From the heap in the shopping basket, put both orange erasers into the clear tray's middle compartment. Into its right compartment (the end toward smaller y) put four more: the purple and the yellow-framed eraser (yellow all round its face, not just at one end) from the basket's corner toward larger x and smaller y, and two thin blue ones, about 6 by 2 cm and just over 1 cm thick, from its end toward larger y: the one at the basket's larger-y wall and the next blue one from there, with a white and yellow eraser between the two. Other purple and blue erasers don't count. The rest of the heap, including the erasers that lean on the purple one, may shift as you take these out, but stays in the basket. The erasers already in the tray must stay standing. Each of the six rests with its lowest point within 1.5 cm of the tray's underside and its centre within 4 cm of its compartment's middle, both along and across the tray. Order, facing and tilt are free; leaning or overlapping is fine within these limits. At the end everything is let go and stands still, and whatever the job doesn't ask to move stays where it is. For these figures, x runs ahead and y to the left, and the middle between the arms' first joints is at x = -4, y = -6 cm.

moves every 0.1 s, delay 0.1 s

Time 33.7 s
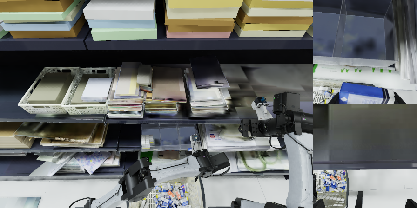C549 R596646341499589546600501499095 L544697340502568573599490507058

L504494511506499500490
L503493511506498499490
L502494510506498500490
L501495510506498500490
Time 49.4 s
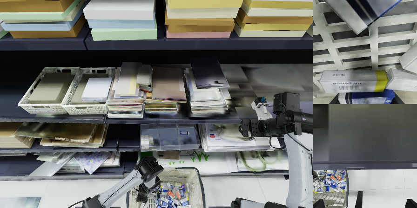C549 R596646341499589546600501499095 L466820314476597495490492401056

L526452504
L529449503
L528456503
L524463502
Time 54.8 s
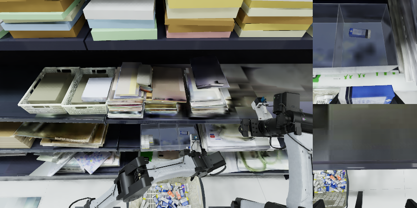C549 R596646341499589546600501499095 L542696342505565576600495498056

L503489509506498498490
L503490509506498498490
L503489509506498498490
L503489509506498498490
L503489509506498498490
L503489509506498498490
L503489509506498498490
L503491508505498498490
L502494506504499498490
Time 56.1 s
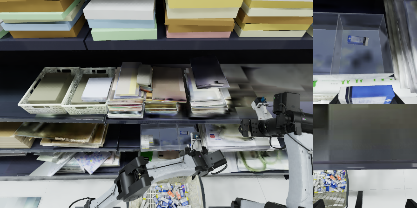C549 R596646341499589546600501499095 L543694344505561579600492499056

hold
hold
L498501500
L498501500
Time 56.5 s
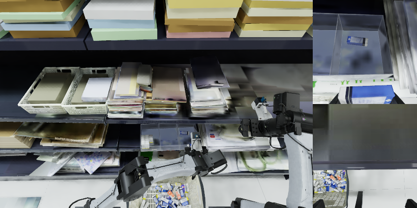C549 R596646341499589546600501499095 L544694344506561579600492499056

hold
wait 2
L500504506498501500490
L502508513496502500490
L501511526496502500490
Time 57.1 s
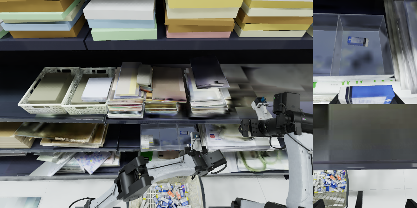C549 R596646341499589546600501499095 L543694345505561579600493499056

L502514535495502500490
L505516537494502499490
L508516534493502498490
L509520526490501497490
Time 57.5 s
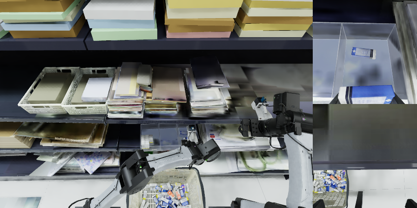C549 R596646341499589546600501499095 L540698356502563578600495501056

L508524520488500496490
L506526514485500496490
L504526511484500497490
L505520506486500497490
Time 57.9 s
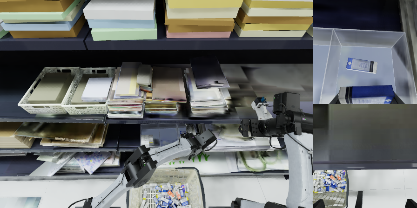C549 R596646341499589546600501499095 L541704367502569572600493505056

L505516502488500497490
L504511495490501498490
L504508492492501498490
L504506492494501498514
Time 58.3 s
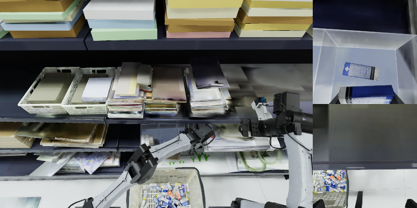C549 R596646341499589546600501499095 L541707370502574567599492506056

L504505494496500498507
L505504495496500498500
L504505495496500498500
L505504495497500498500
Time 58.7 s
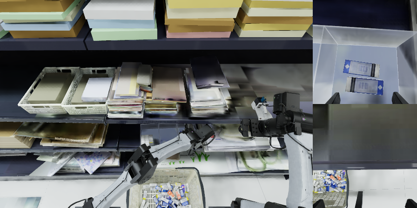C549 R596646341499589546600501499095 L541707369502576566600493506063

L504505495497501498500
L504505495497501498500
L504499498499501498500
L505492501501501498500
L505492501
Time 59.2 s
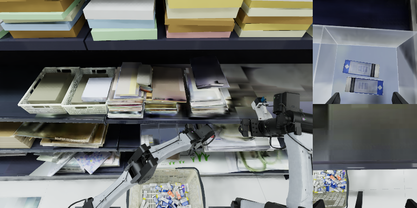C549 R596646341499589546600501499095 L541707369502576566600493506063

L505492500
L505492500
L505492500501500497500
L505492500501500497500
L505492500
L505492500
L505492500
L505492500
L505492500
L505492500
L505492500
L505492500
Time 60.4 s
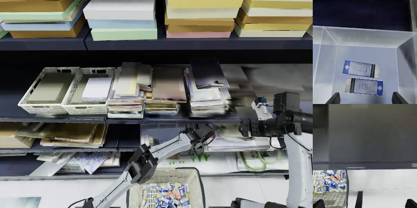C549 R596646341499589546600501499095 L541707369502575566600493506063

L504494500
L503496499
L502497498
L502497498
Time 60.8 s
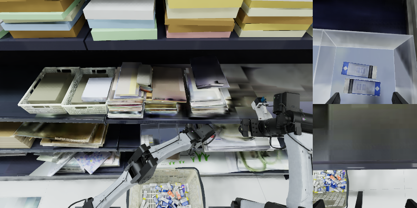C549 R596646341499589546600501499095 L542706370502575566599491506063

L502497498
L502497498
L502497498
L502498498
L502498498
L502497498
L502497498
L502497498
L504481491505502499500
L507464483510504499500
L505455476514504500500
L509446471517505499500
L506451464515504499500
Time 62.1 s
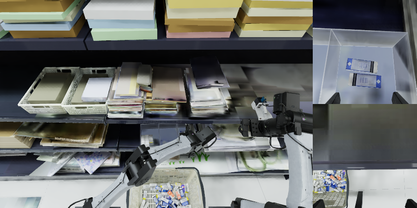C549 R596646341499589546600501499095 L542701365503570571600493503063

L498462459511501501500
L488475450506500502500
L481483442503499502500
R495504491499496498500 L458492450496501501500
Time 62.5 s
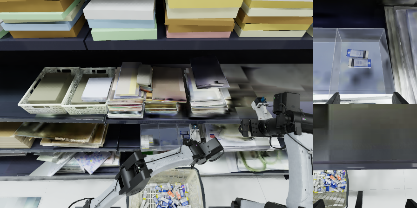C549 R596646341499589546600501499095 L542691351505563578600494498063

R490508482497491496500 L440497465491503500500
R480519463494481493500 L423497479488503499500
R470527449491473490500 L421494488488503497500
R463543444489469489500 L424495488488505497500
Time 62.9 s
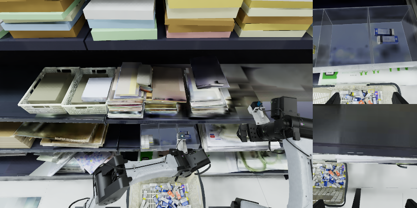C549 R592649335497590543600499509095 L521691339504569573600498497063

R461552447488469488500 L426499484488507499500
R464564462488474490460 L427502482487508501500
R468569476490479491460 L426504481487508502500
R471572490492485494461 L426505481486509502500
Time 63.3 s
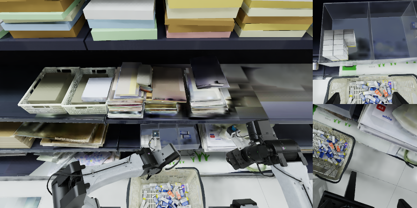C549 R578667318493596528590494543066 L494688336505575566600497496063

R470571499495489496481 L425506479485509503500
R469570505498492498490 L424508477484510504500
R467570507499493499500 L424511474483511504500
R466571507500495499500 L424514472482513504500
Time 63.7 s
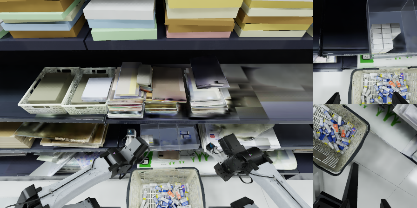C549 R568692313494599515580496559037 L467686334505581559600496496063

R464571507501496500500 L425514470481514504500
R462571507503497501500 L429514469480516503500
R461571507505499502500 L433515469480518501500
R459571507507501503500 L436515469480519500500
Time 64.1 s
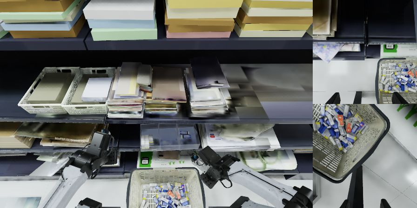C549 R558717310497600507574498567037 L436686330500588547600500499063

R458571506508502504500 L439511472482521498500
R457571508510504505500 L444505478485522496500
R455571509510505506500 L445502483488522495500
R455571512510505507500 L461501488492521495500
